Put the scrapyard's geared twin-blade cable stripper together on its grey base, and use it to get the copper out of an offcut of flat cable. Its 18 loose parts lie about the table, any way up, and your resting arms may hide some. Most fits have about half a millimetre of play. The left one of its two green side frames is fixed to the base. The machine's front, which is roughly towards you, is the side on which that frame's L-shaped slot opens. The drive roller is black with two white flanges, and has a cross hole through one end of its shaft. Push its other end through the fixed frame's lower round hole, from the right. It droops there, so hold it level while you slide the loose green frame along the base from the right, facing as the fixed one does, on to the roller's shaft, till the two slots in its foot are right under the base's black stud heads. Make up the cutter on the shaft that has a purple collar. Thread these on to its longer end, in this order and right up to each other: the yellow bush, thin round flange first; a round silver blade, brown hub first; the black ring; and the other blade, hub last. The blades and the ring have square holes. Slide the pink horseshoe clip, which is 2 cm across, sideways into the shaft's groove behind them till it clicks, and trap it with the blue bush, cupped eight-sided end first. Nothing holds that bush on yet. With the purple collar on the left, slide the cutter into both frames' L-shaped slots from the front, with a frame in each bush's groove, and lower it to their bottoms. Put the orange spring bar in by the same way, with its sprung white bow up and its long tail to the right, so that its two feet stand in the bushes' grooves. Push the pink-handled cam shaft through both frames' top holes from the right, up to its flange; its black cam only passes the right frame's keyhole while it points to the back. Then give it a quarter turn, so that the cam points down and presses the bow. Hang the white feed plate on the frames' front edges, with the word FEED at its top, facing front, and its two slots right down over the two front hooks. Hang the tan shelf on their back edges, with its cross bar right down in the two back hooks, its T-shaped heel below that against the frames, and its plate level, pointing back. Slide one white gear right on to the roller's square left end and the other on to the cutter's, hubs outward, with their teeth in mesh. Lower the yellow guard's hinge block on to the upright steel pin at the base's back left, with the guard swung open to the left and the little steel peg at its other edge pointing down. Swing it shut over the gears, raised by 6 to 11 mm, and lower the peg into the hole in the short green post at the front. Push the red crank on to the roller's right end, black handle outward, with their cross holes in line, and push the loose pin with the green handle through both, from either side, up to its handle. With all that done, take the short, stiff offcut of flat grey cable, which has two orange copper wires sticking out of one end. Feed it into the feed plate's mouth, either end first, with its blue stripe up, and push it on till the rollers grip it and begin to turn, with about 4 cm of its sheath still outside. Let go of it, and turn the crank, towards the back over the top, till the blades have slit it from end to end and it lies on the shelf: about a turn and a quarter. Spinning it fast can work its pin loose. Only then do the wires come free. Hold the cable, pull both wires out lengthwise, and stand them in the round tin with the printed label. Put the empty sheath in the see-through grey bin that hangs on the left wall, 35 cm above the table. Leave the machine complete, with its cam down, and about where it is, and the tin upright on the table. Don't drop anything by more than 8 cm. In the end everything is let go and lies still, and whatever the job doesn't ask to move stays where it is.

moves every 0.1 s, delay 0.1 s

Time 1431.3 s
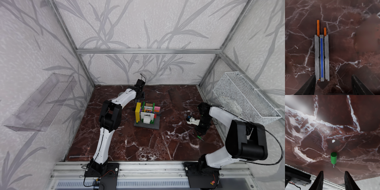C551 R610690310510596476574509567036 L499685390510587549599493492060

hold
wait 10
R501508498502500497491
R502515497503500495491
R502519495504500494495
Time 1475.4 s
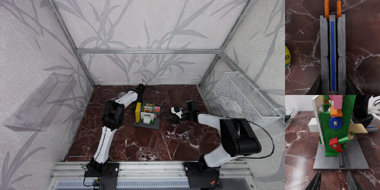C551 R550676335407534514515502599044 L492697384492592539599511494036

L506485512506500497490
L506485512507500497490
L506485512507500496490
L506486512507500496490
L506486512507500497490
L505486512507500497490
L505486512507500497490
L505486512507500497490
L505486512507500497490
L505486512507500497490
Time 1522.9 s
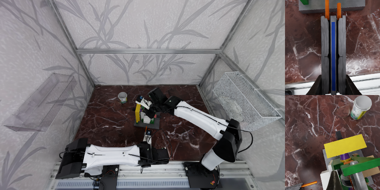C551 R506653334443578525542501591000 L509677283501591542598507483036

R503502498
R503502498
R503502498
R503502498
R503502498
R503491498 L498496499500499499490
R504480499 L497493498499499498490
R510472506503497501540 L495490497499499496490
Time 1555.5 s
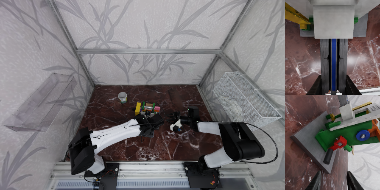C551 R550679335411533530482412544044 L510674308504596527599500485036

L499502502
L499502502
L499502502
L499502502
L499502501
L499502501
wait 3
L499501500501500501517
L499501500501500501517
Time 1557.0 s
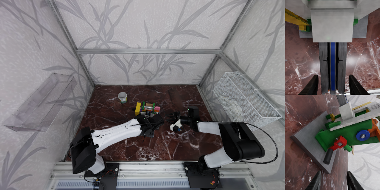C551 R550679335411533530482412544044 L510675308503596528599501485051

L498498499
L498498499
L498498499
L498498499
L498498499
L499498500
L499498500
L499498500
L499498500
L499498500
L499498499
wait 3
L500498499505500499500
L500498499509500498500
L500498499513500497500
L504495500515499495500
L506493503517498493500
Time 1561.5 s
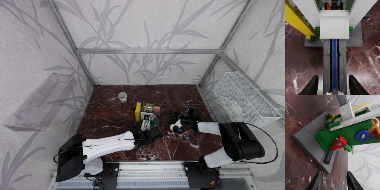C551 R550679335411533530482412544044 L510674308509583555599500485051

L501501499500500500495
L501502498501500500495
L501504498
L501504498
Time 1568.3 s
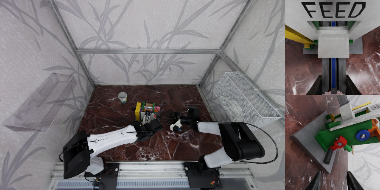C551 R550679335411533530482412544044 L511674315509585552599500484036

L503501507
L503501508
L503501509
L503502510500499500490
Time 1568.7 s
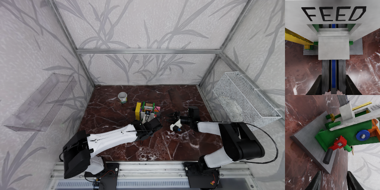C551 R550679335411533530482412544044 L511674316509585552599500484036

L504502510
L504502510
L503502508
L503503507
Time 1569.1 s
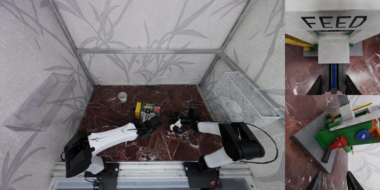C551 R550679335411533530482412544044 L512673317509586551599500484036

L503503507
L503503506
L503503506
L503503506
L503503506
L503503506
L503503506
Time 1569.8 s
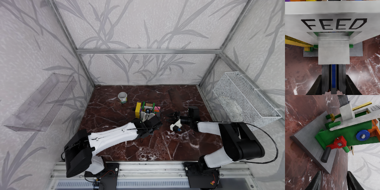C551 R550679335411533530482412544044 L512673317509586551599500484036

L503502505
L503503505
L503502505
L503502505
L503503505
L503502505
L503503505
L503503505
L503502505
L503503505
L503502505
L503503505
L503502505
L503503505
L503502505
L503502505
L502503505
L503502505
L503503505
L503503505
L503502506
L503502507
L503503508
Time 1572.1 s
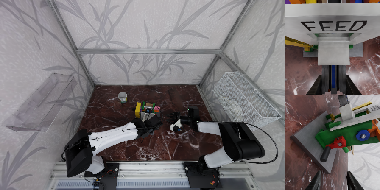C551 R550679335411533530482412544044 L512673318508586551599500484036

L503503509
L503503508
L503503507
L503503507
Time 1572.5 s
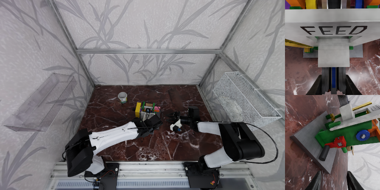C551 R550679335411533530482412544044 L512673318508586551599500484036

L503503506
L503503506
L503503505
L502503505
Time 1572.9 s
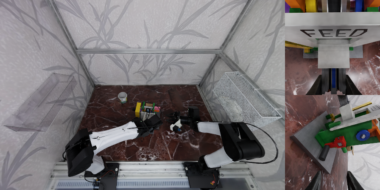C551 R550679335411533530482412544044 L512673319508586551599500484036

L502503505
L502503505
L502503505
L502502505
L502503504
L502503504
L502502504
L502503504
L502501502501500500519
L501500499500501500519
L499498496498501500514
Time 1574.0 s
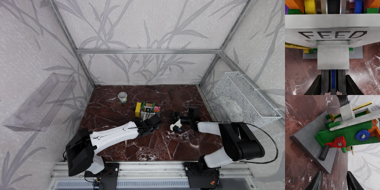C551 R550679335411533530482412544044 L512674319508586550599500484053

L497495494
L496494495
L496493497
L496493497
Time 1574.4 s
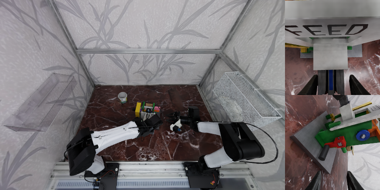C551 R550679335411533530482412544044 L513675318509587548599499483053

L496493498
L496492498
L496492498
L496493498
L496492498
L496492498
L496492498
L496492498
L496492498
L497492499
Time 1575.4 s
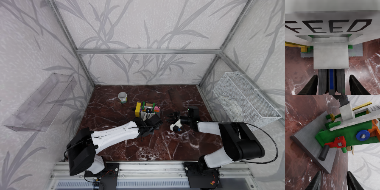C551 R550679335411533530482412544044 L512675318508588547599500483053

L498492500
L499492501
L500494501
L500494501
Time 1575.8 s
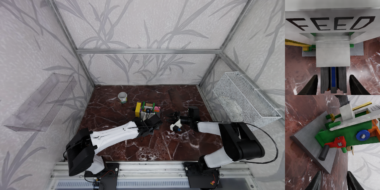C551 R550679335411533530482412544044 L512674318509588548599500483053

L500494501
L500494501
L500494501
L500494501
L500495501
L500496501
L500498501
hold
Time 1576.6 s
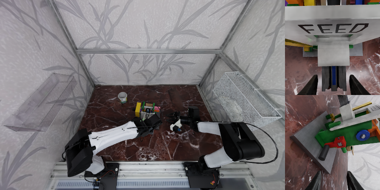C551 R550679335411533530482412544044 L512673318509587549599499483053

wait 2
R500503500489502502500 L498496493
R499505499479504505500 L497492485
R499507499468506507500 L496489478
R498509498462507509500 L495489475
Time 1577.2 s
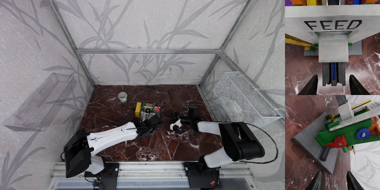C551 R550679336411535528487420558044 L512670314510586550598499482053

R497511497458508510500 L492492475
R497511494456508510500 L491494475499498502500
R496510495455509510500 L490495476499498502500
R495509496455509510500 L490494476499497502500
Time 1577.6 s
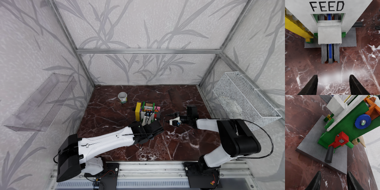C551 R550682336410537523498443582044 L511666307511586550598498481053

R492510499455509511500 L491498484499497502500
R490510502456510512500 L493501492499497502500
R488510503461508512500 L495503498499497502500
R487507504466507511500 L496503500
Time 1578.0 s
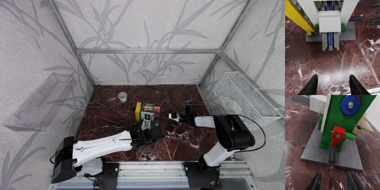C551 R548686337409538518512481598044 L510665302510586550598499482053

R489502504478504509500 L497502500
R493498503488502506500 L498502500
R495496501494500504500 L498502500
R496497500497499503500 L499503501
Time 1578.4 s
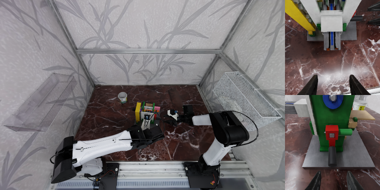C551 R547687338408536517517499598044 L510665302510586549598499483053

R496498500498499503500 L499503500
R496498499499498502500 L499503500
R496498499499498502500 L499503500
R496499499499498502500 L499503500
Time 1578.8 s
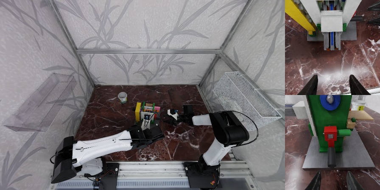C551 R547687338408535517518500598044 L510665302509586549599499483053

R496499499499498502500 L499503500
R496499499500498502500 L499503501
R496499499500498502500 L499503501
R496499499500498502500 L499503500
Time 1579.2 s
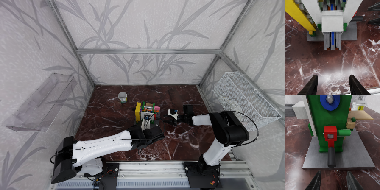C551 R547687338408535517518500598044 L509665302509586550599499483053

R496499498499498502500 L499503500
R496499498499498502500 L499503500
R496499498499498502500 L500503500
R496499498499498502500 L499503500
R496499498500498502500 L499503500
R496499498500497502500 L500503500
R496500498500497502500 L500503500
R496500498500497502500 L500503500
R496500498 L500503500
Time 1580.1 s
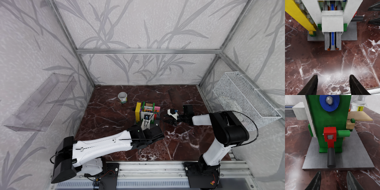C551 R547687338408535517518501598044 L509665302509586550599499484053

R496500498 L500503500
R496500498 L500503500
R496500498 L500502500
R496500498 L500502500
R496500498
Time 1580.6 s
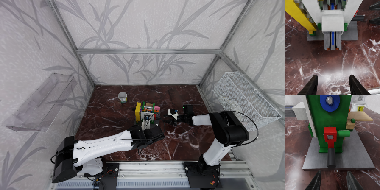C551 R546687338407534516517501598044 L509665303508587549599500484053

R497500499
hold
hold
hold
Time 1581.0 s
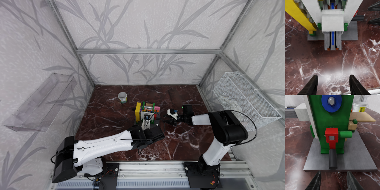C551 R546687338407534515516502599044 L509665303508587549599500484053

hold
hold
R494502501500500500490
R488504501499500500490
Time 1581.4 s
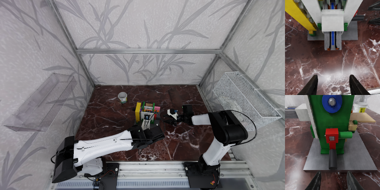C551 R545687337407533514515501599037 L509666303508587549599500484053

R484505502499501500495
R486505503
R491505505500503499500
R494506505499504498500
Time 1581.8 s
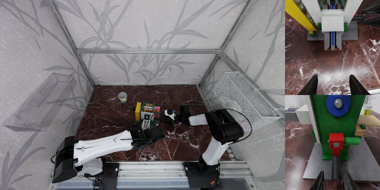C551 R540687337406532512512501599034 L509666303508587549599500484053

R495507505499504498500
R496507504499504498500
R496507505499504498500
R495507505499504498500
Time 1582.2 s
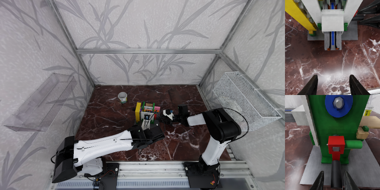C551 R537688338406532512513501599034 L509666303508587549599500484053

R496506504499504498500
R498505504499504498500
R501503505500504498500
R502504504499504498500
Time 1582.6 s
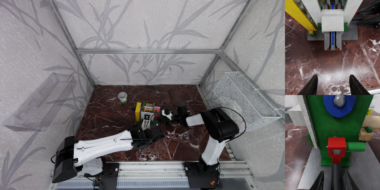C551 R536689338406532512513501599034 L509666303508587549599500484053

R502504504499504498500
R502504503499504498500
R502504503499503498500
R502504503499503498500
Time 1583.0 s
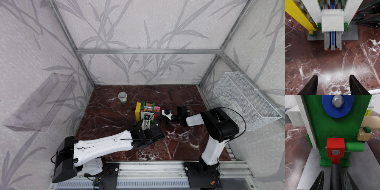C551 R536689338406532512513501599034 L509666303508587549599500484053

R502504503499503498500
R502505503499503498500
R502505502499503498500
R502504503499503498500
R502504503499503498500
R502504503500503498500
R502504503499503498500
R502503503500503498500
R502504503500503498500
R502504503499503498500
R502503503499503498500
R502504503500503498500
R502504503500503498500
R502504503499503498500
R502504503499503498500
R502504503499503498500
R502504503500503498474
R502504503500503498474
R502503502499503498488
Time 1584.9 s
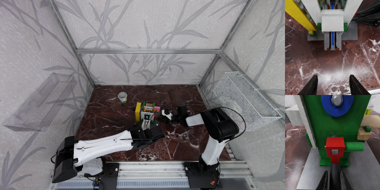C551 R536689338406532513514501599016 L510666303508587549599500484053

R502503502499503499494
R502503502499503499493
R502503502499502499493
R502503501
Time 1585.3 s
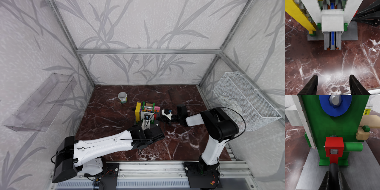C551 R536689338406532513514501599016 L510666303508587549599500484053

R502503501
R502503501
R502503501
R502503501
R502503501
R502503501
R502503501
R502503501
R502503501
R502503501
R501503501
R501503500
R500502496
R500502492
R500501488
R499499485
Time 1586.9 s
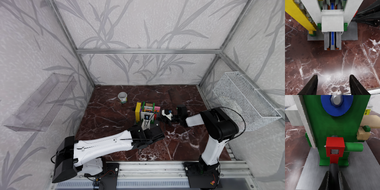C551 R536689338406531514514500599016 L510666303508587549599500484053

R499497484498502498490
R499496483498502498490
R499494484
R499492485
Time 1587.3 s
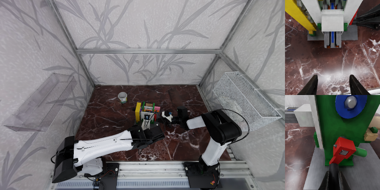C551 R536688333407533515516500599016 L509666303508587549599500484053

R498490486
R498488486
R498486488
R499484489
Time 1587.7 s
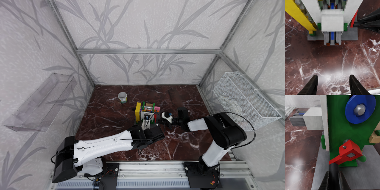C551 R535686331407534516517501599016 L509666303508587549599500484053

R499482491
R499481493
R500480495
R500480497
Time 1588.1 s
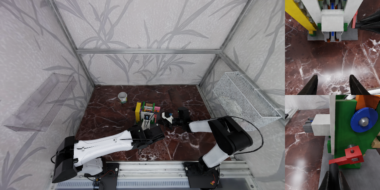C551 R535682329407534514516502599016 L509666303508587549599500484053

R500479500
R501479503
R501479505
R501477507
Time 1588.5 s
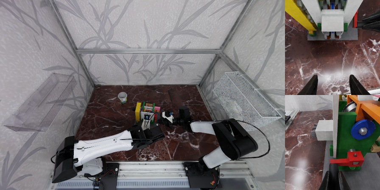C551 R535679328407535513516504599016 L509666303508587549599500484053

R500479506
R500481506504499502490
R500483505505500502490
R500483505505500502490
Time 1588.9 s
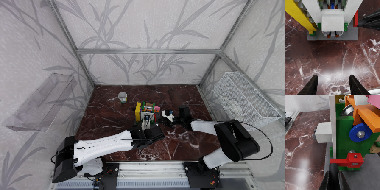C551 R535678328408536513516506599016 L509666303508587549599500484053

R500483505505500502490
R500484505506500502490
R500484505506500502490
R500484505506500502490
R500484505506500502490
R500484505506500502490
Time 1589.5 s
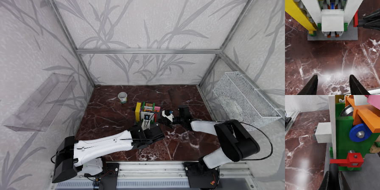C551 R535678328408536513516506599016 L509666303508587549599500484053

R500485505505500502490
R500490505503500502490
R501495503
R501498502
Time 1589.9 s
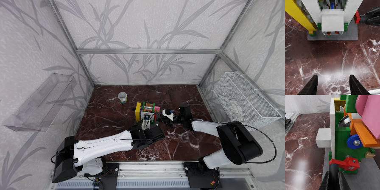C551 R535675329407534514516503599016 L509666303508587549599500484053

R501499502
R501499502
R501499502
R501499502
R501499502
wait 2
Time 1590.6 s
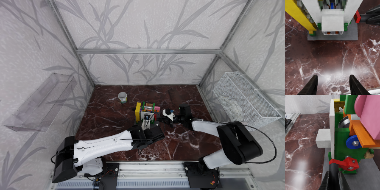C551 R535674330407533514516502599016 L509666303508587549599500484053

hold
hold
hold
hold
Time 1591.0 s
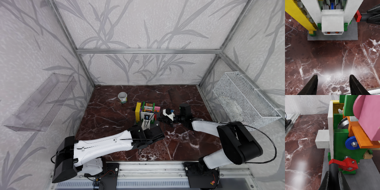C551 R535674330407533514516502599016 L509666303508587549599500484053

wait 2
R500498503
R501494507
R502492510
R503493512
R503497511
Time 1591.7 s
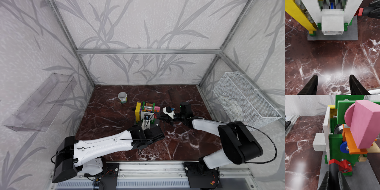C551 R535670333406532515516500599016 L509666303508587549599500484053

R502499510
R502502509497499498490
R502503509497499498490
R502505509497498499490
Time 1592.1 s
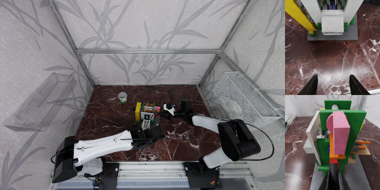C551 R536669339407533516517500599016 L509666303508587549599500484053

R502506508497498499490
R502508507497498500490
R501508506497498500490
R501510505498498500490
